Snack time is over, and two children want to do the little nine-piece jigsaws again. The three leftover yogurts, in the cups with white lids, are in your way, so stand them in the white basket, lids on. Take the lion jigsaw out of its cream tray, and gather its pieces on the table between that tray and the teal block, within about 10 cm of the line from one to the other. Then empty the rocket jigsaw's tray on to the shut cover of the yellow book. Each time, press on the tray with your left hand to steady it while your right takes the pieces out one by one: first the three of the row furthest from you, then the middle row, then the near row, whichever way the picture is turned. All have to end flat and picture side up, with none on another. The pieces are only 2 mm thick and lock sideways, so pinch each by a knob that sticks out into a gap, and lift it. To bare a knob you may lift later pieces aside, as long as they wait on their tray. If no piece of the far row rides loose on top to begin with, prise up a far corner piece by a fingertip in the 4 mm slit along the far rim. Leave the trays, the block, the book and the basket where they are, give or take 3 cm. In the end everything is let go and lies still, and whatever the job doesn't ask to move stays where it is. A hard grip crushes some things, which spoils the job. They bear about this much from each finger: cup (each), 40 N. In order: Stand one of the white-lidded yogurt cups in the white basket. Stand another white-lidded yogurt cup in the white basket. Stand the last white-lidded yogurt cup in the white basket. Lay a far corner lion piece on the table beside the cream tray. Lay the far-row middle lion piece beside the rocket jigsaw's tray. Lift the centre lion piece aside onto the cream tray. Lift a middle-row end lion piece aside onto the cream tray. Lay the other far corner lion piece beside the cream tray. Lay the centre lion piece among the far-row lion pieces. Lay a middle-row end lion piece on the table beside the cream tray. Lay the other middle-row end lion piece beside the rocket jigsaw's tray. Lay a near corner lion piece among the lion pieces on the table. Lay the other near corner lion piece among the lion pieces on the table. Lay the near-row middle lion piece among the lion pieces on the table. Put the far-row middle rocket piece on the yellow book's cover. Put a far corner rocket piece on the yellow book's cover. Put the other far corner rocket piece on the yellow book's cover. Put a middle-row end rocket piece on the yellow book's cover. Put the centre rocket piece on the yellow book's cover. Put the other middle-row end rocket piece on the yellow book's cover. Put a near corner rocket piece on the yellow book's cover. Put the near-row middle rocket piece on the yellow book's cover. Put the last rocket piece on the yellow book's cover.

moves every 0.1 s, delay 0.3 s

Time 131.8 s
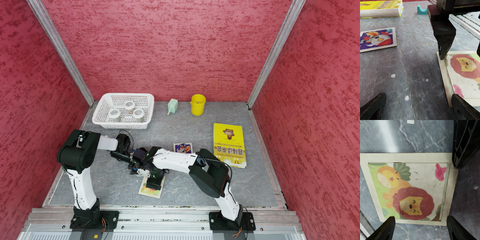C551 R473712320498600494518506598069 L460714342590539482479502402093

L495516501501501507500
L495515501501501507500
L496514501501501506500
L496513501502501506500
L496513501502501506500
L496512500502501505500
L496512500502501505500
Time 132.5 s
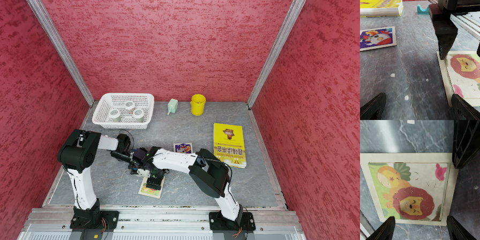C551 R473712320498600494518506598069 L460715343590539481479500402093

L496512500503501505500
L496512500503501505500
L496512500503501505500
L496512500503501505500
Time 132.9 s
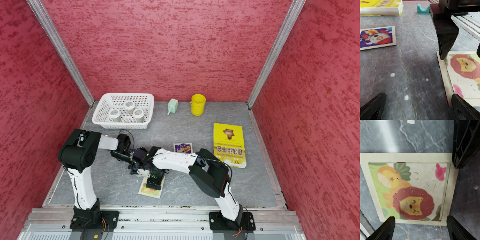C551 R473712320498600494518506598069 L460715343590539481479499402093

L496512500503501505500
L496512500503501505500
L496512500503501505500
L497512500503501505500
R501500500501500500495 L497512499503501505500
R501500500501500500495 L496512500503501505500
R500500500501501500490 L496512500503501505500
R499498501501501500491 L496512500503501505500
R499498501501501500495 L496512500503501505500
R499498502 L496512500503501505500
R499498501 L496512500503501505500
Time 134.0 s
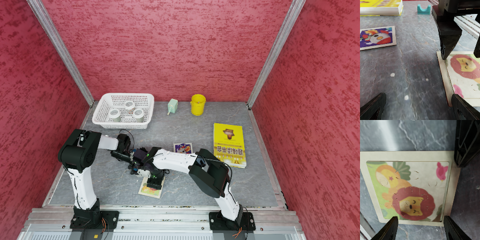C551 R474713320498600494518506598057 L460715343590539481479499402093

R499498501 L496512500503501505500
R499499501 L496512500503501505500
R499500501 L497512500503501505500
R500502500500500499500 L497512499503501505500
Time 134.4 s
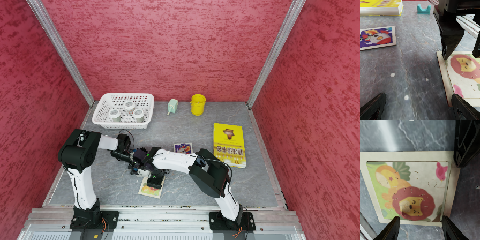C551 R474713320498600494518506598056 L460715343590539481479499402093

R500504500499500499500 L496512500503501505500
R501507499499499498500 L496512500503501505500
R501509499498499497500 L496512500503501505500
R502509499498499497500 L496512500503501505500
R501508499 L496512500503501505500
R501504500 L496512500503501505500
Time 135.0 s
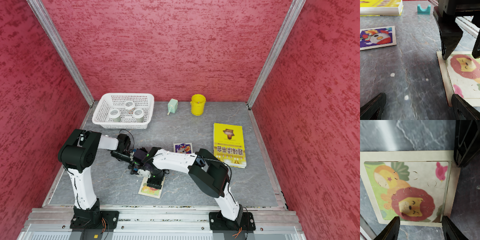C551 R474714320500600494519506598056 L460715343590539481479499402093

R500504500 L497512500503501505500
R500504500 L496512500503501505500
R501504500 L496512500503501505500
R500504500 L496512500503501505500
R501504500 L496512500503501505500
R501504500 L496512500503501505500
R501503500 L496512500503501505500
R500503500 L497512499503501505500
R500503500 L497512499503501505500
R501503500 L496512500503501505500
R501503500 L496512500503501505500
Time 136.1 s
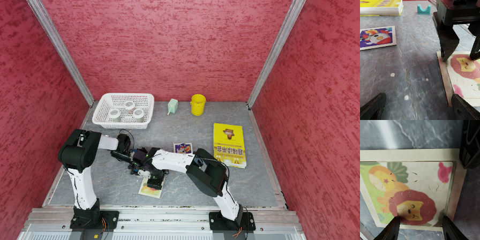C551 R474715319501600493519507598056 L460715343590539481479499402093

R501503499 L496512500503501505500
R501502497 L496512500503501505500
R501502495 L496512500503501505500
R501501494 L496512500503501505500
R501501492 L496512500503501505500
R501500492 L496512500503501505500
R501499492 L497512500503501505500
R501499492503501498500 L497512500503501505500
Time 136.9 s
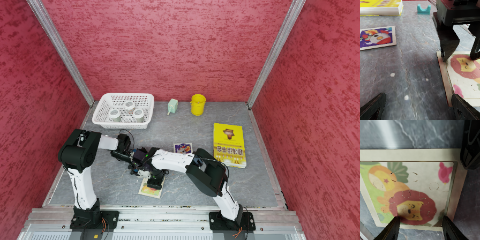C551 R474715319502600493518506598056 L460715343590539481479499402093

R500499493507501498500 L496512500503501505500
R500498493510501498500 L496512500503501505500
R501498493512501498500 L496512500503501505500
R501499493513502498500 L496512500503501505500
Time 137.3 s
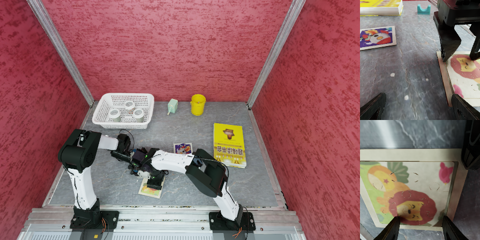C551 R474715319503600496517503598056 L460715343590539481479499402093

R501499493513502498500 L496512500503501505500
R502500493509507498500 L496512500503501505500
R503502493504511499500 L497512500503501505500
R504502493501515500500 L497512500503501505500
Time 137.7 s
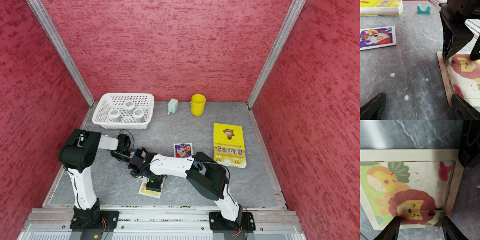C551 R474714319506599509516490598056 L460715343590539481479499402093

R504503493500517501500 L496512500503501505500
R504503492500517501500 L496512500503501505500
R503503492499518501500 L496512500503501505500
R503503492499514501500 L496512500503501505500
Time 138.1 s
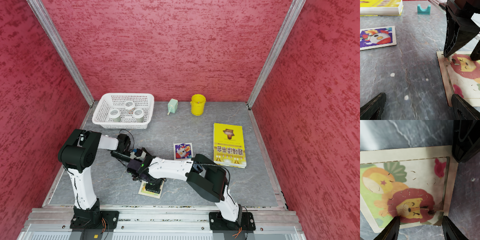C551 R474714319508599513525485596056 L460715343590539481479499402093

R502503493499510501500 L496512500503501505500
R502502497499506500500 L496512500503501505500
R502502501499504500500 L496512500503501505500
R502500502499504500506 L496512500503501505500
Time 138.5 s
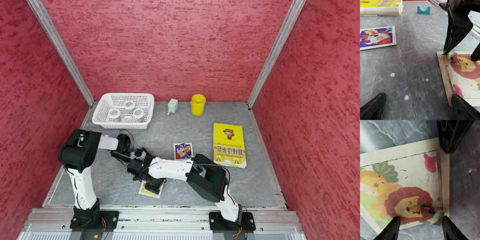C551 R475714319509599513536485592056 L460715343590539481479499402093

R502498503499503500506 L496512500503501505500
R501495501499503500500 L497512500503501505500
R501492500 L497512500503501505500
R500488500499502501500 L496512500503501505500
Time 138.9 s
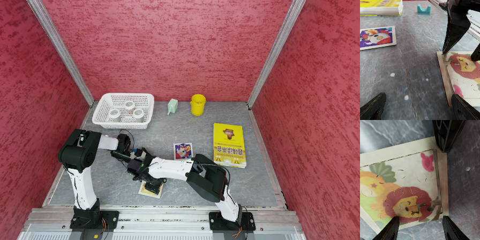C551 R475713319510599513537484592061 L460715343590539481479499402093

R499484500499502502500 L496512500503501505500
R499484500499502502500 L496512500503501505500
R499485500499503502500 L497512500503501505500
R499486500499503502500 L496512500503501505500
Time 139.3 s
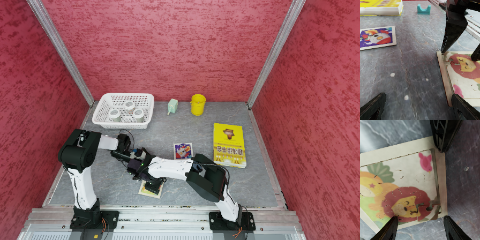C551 R475713319510599513537484592061 L460715343590539481479499402093

R499487501500503502500 L496512500503501505500
R500488501500502502500 L496512500503501505500
R500488501500502502500 L496512500503501505500
R499488501500502502500 L496512500503501505500
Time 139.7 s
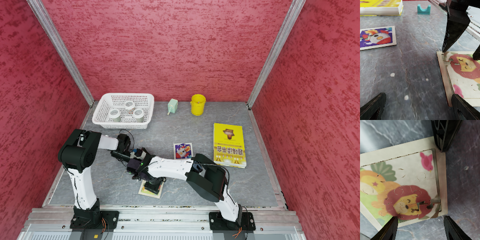C551 R475712319510599512537485592061 L460715343590539481479499402093

R499489501500502503500 L496512500503501505500
R498491500500502503500 L497512500503501505500
R499493500 L497512500503501505500
R499493500 L496512500503501505500
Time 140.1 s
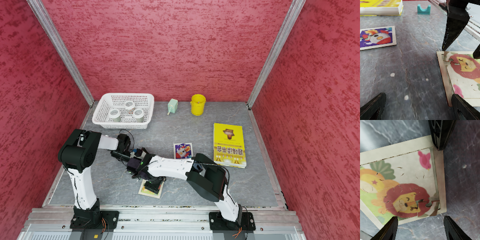C551 R475711319511599511538486591061 L460715343590539481479499402093

R499495500 L496512500503501505500
R500497500 L496512500503501505500
L496512500503501505500
L496512500503501505500
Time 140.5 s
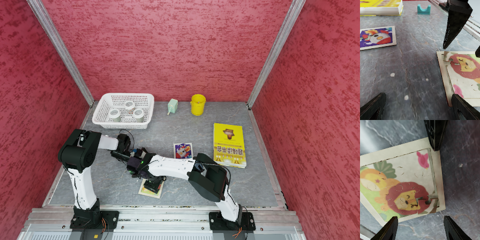C551 R475710319509599511539486591061 L460715343590539481479499402093

L496512500503501505500
L497512500503501505500
L496512500503501505500
L496512500503501505500
L496512500503501505500
L497512500503501505500
L497512500503501505500
L496512500503501505500
L496512500503501505500
L496512500503501505500
L496512500503501505500
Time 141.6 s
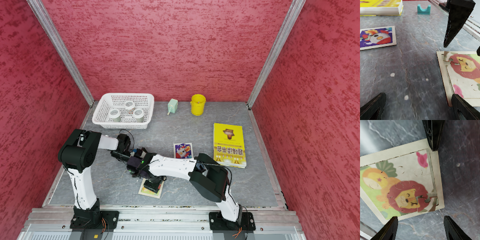C551 R475709319509599511539486591061 L460715343590539481479499402093

L496512500503501505500
R498500498500507501495 L496512500503501505500
R497500495500515502495 L496512500503501505500
R497500493500522503490 L496512500503501505500
R496500491499526503490 L496512500503501505500
R496500491499528503490 L497512500503501505500
R496500490499529503490 L497512500503501505500
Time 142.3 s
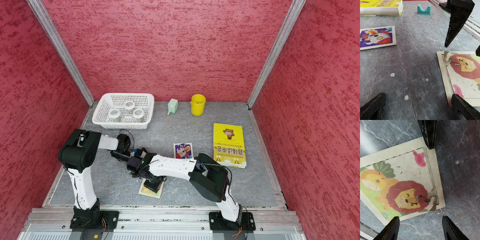C551 R475709319509599510549487586054 L460715343590539481479499402093

R496500490499529503490 L496512500503501505500
R496500490499528503490 L496512500503501505500
R496500490498528503490 L496512500503501505500
R496500490498528503490 L496512500503501505500
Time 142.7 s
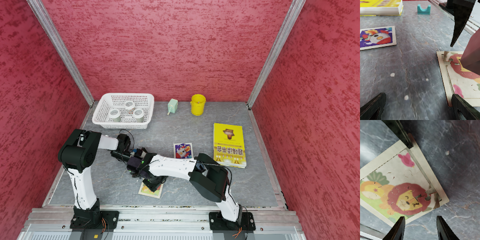C551 R474710317508599508571489569038 L460715343590539481479499402093

R496500491499528503490 L496512500503501505500
R496500492499529503492 L496512500503501505500
R497500493499529503495 L497512500503501505500
R497500494499528503500 L496512500503501505500
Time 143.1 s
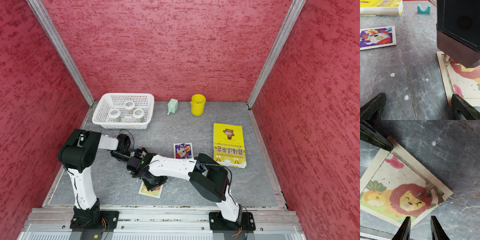C551 R474710316506600505588492547023 L460715343590539481479499402093

R497499496499528503500 L496512500503501505500
R497499499499528504500 L496512500503501505500
R497499502500529504500 L497512500503501505500
R498499504500529504500 L496512500503501505500
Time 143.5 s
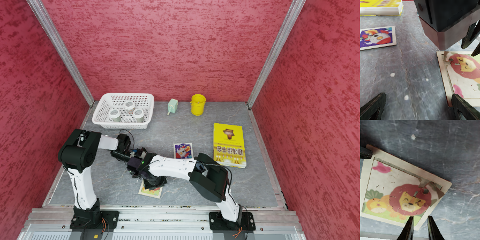C551 R473710315505600502597494522018 L460715343590539481479499402093

R499499507500529504500 L496512500503501505500
R500499509500530504500 L496512500503501505500
R499499509500530504500 L497512500503501505500
R498500507500529504500 L496512500503501505500
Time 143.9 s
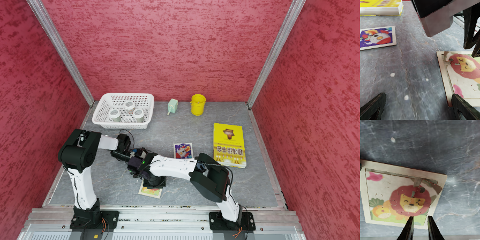C551 R473710315502600500600498495018 L460715343590539481479499402093

R497503504500523503500 L496512500503501505500
R497505501500518502500 L496512500503501505500
R497507500500514502500 L497512500503501505500
R497506500500510501500 L496512500503501505500
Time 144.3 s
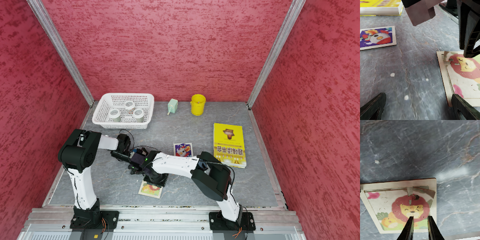C551 R473711318499600500595500468018 L460715343590539481479499402093

R498505500500506501500 L496512500503501505500
R498502500500504500500 L496512500503501505500
R499502500 L496512500503501505500
L496512500503501505500
